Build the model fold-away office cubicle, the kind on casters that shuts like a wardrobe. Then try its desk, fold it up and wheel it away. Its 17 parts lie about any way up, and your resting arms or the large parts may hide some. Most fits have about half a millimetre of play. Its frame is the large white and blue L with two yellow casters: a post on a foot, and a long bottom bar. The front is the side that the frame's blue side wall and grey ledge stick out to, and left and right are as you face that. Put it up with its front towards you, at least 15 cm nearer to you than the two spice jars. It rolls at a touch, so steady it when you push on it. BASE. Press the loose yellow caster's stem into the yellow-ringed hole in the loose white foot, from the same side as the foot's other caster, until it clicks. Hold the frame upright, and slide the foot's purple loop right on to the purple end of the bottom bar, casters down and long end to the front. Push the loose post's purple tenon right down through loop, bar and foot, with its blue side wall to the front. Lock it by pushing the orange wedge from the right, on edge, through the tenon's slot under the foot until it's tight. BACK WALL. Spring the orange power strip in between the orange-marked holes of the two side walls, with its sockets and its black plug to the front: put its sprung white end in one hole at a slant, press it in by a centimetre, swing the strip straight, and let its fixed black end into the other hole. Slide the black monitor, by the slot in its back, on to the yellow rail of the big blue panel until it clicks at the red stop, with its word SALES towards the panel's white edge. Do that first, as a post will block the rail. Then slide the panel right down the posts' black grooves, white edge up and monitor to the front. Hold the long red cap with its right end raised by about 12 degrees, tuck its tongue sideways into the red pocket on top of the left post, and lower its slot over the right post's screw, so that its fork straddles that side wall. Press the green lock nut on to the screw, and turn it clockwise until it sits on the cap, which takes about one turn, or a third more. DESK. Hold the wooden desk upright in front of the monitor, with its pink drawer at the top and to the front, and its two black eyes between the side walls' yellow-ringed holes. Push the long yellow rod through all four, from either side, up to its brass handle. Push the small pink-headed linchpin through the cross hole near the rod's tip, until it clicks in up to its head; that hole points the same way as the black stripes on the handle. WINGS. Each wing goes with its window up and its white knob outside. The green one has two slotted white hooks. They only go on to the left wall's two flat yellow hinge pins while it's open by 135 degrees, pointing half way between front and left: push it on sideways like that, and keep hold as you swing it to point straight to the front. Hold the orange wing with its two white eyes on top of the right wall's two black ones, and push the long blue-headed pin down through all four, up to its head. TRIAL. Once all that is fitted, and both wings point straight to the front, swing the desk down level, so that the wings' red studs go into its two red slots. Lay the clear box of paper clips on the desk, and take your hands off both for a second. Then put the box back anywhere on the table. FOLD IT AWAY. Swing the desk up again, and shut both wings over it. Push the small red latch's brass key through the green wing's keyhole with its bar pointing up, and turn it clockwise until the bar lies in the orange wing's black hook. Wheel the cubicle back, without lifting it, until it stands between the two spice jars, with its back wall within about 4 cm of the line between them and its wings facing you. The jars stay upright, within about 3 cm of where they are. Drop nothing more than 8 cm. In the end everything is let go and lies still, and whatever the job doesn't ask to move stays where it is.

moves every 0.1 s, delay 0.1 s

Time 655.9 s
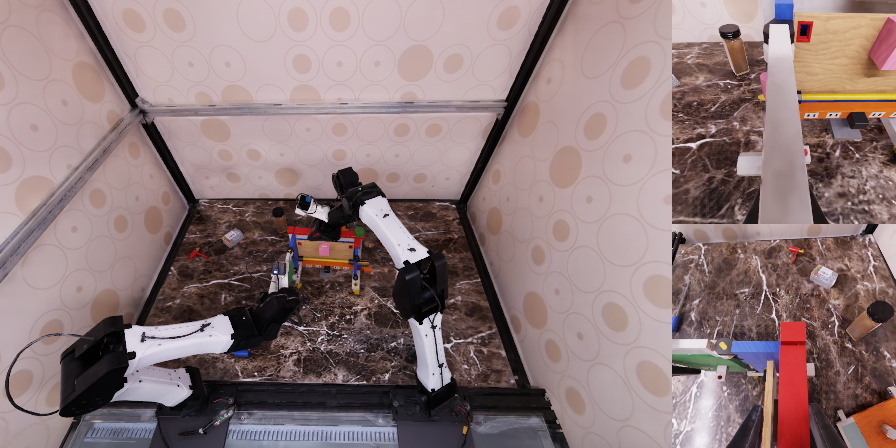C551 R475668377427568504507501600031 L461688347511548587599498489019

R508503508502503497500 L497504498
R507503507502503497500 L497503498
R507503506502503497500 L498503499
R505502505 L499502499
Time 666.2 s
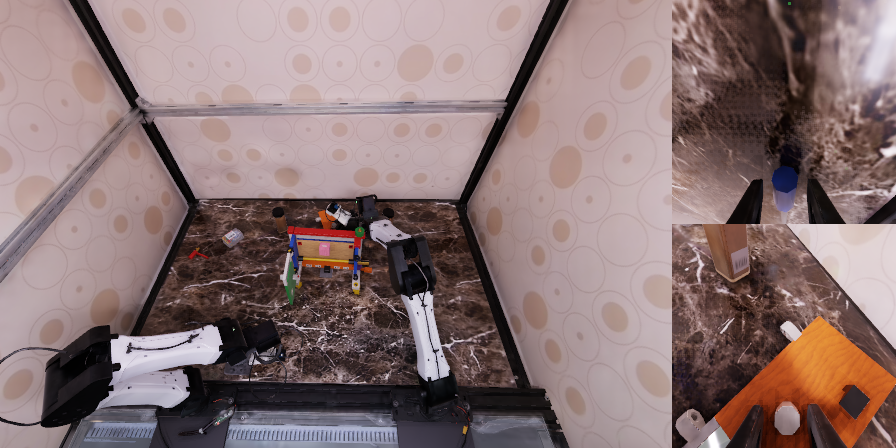C551 R491712421430557544543484589031 L429719306479595525496524403033

R501498501
hold
R501499500501500499470 L501499501500500499467
R501499500501500499470 L501499500500500499467
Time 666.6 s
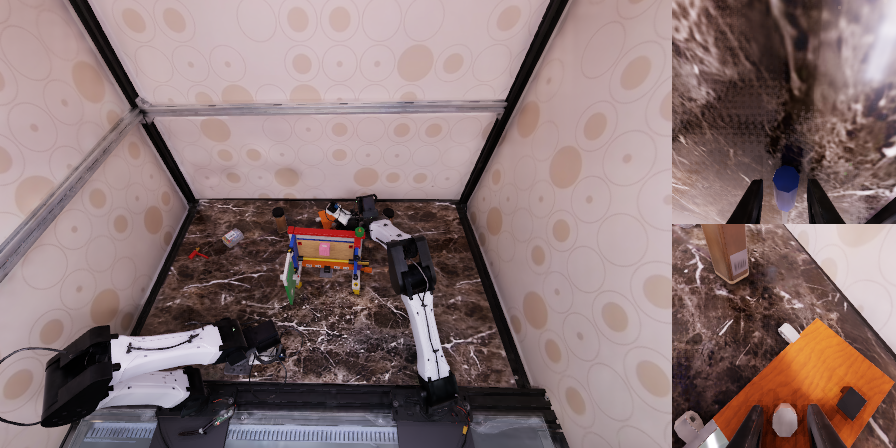C551 R491711422430557544543484589014 L429719306479595525496525403016

R501499500501500499487 L501499500500500499485
R501499500501500500487 L501499500500500499485
R501499500500500500487 L501499500500500499485
R501499500
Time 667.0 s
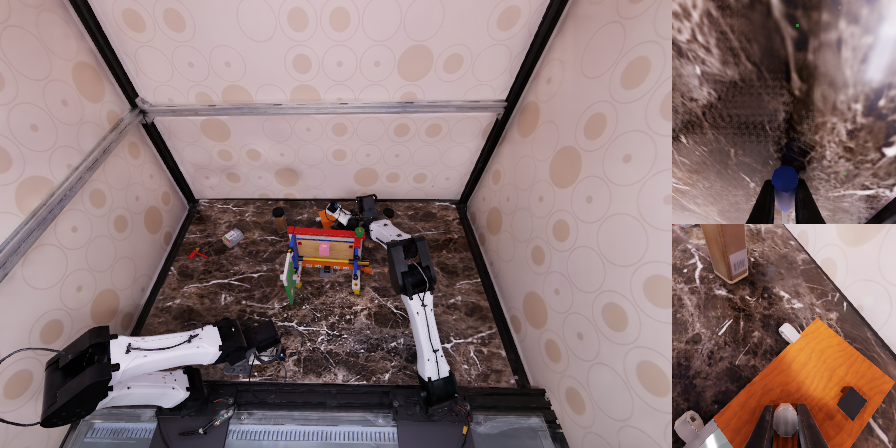C551 R491711422430557544543484589015 L429719306480595525496525403016

R500499499
R500500499
hold
R500492499 L500493500
R500485499 L500485499
R500478499 L499478499
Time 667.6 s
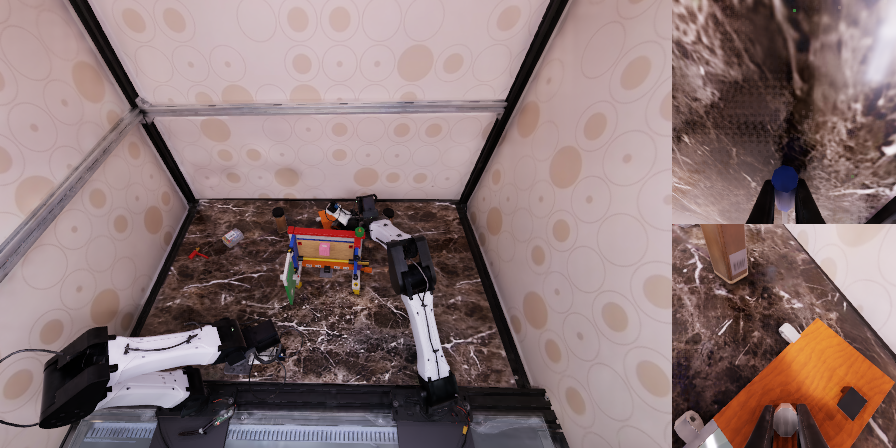C551 R491711422430557544543484589015 L429717307481595526496526403016

R500471499 L498476498
R500471499 L495484496498499503490
R500472500 L493493495497499504490
R499472501503499501490 L493499495497499504490
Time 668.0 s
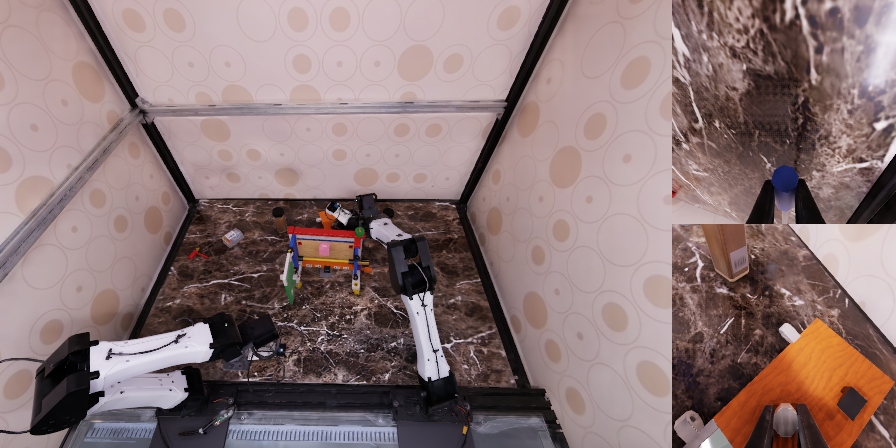C551 R491711421431559542543486589015 L430711307482595527496526404016

R499472502504499501490 L495500496498500503490
R499472502504499501490 L497500497
R499472502504499501490 L497500498
R499473503505499501490 L498500498
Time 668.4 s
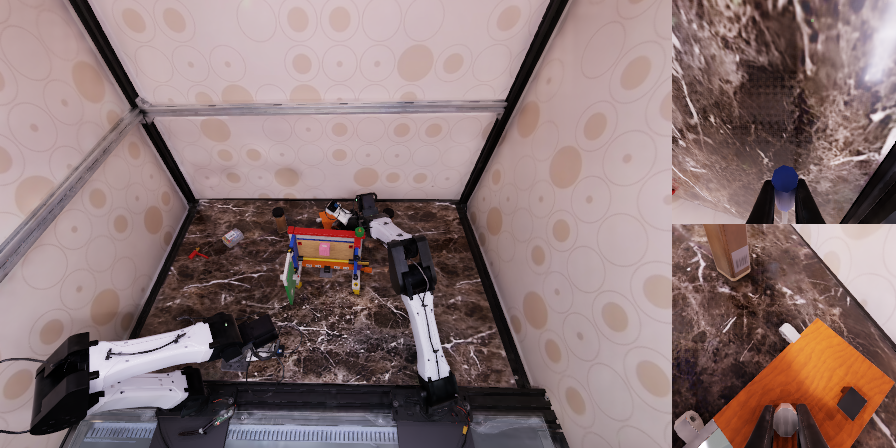C551 R491710421432560542543487589015 L429711307481595526496525403016

R498479503504499501490
R499490501
hold
R500508498
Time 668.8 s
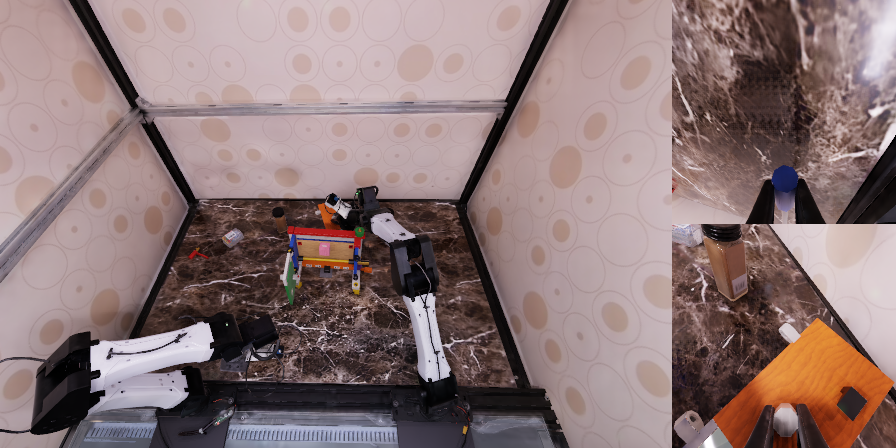C551 R491702422431557545543482589015 L429711306479595525495525403016

R500508498
R500507498
R500507499
R500507499
R499507499
R499507499
R500506499
R500506499
R500506499
R499506499
R500506499
R500506499
R500506499
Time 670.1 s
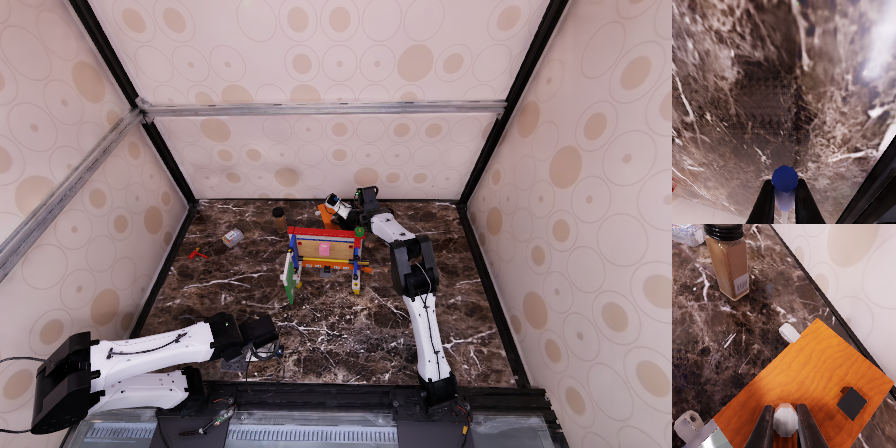C551 R491703422430557544542483589015 L429711306480595525496525403016

R500505499
R500504500
R500502500
hold
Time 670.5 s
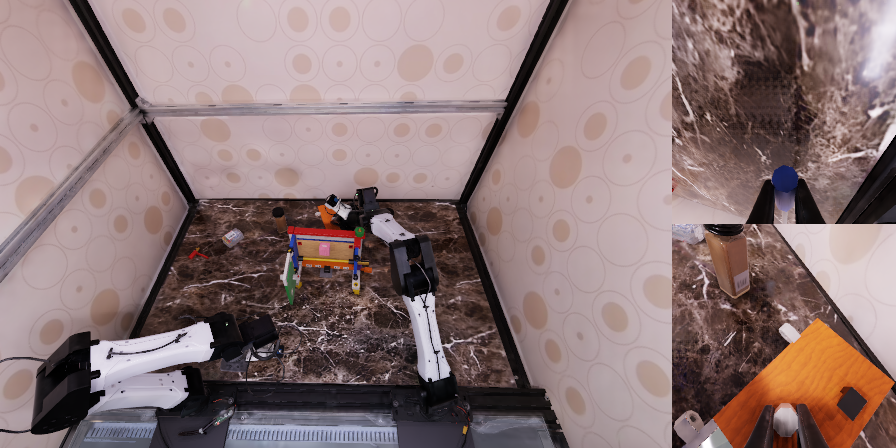C551 R491704422431557544542484589015 L429711306480595525496525403016

hold
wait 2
R504493499498503502490 L506486500501499498490
R508487498496504503490 L511472499501498496490
R511481497494506505490 L516461498502498494490
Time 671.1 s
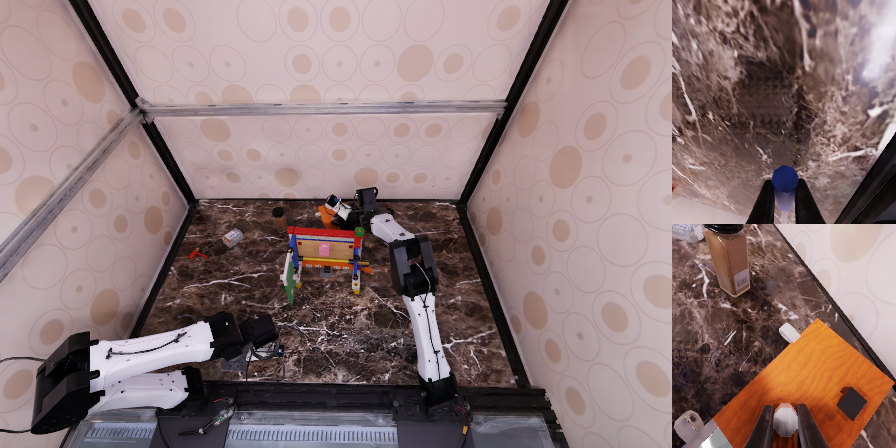C551 R491705421431558543543485589015 L431708307481595526497526403016

R509477498495505504490 L509470496501498496490
R516462496492509507490 L513470502501495492490
R523446494490512509490 L519467510502492488490
R529430490488515512490 L531458518505490481490
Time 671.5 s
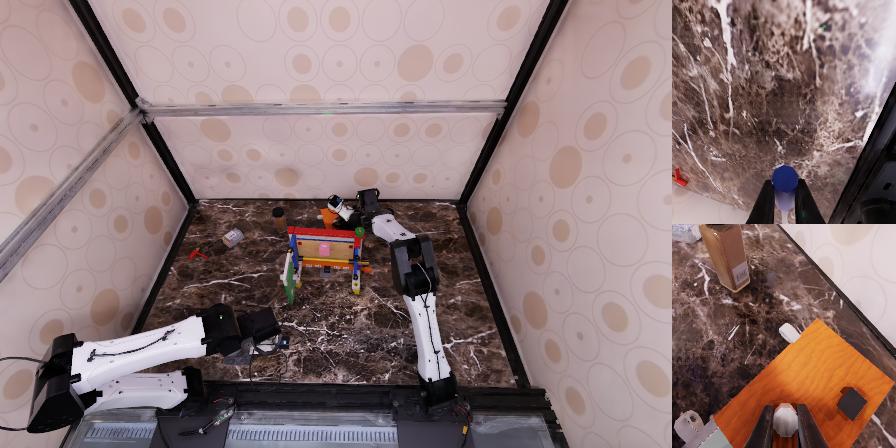C551 R494705420431560541549496587015 L437696308490595528502528404016

R532421488487516514490 L536456523506490478490
R532423483485517514490 L536458524505490477490
R531431479482517514490 L538460526505490476490
R529440474480517514490 L540459527506490475490
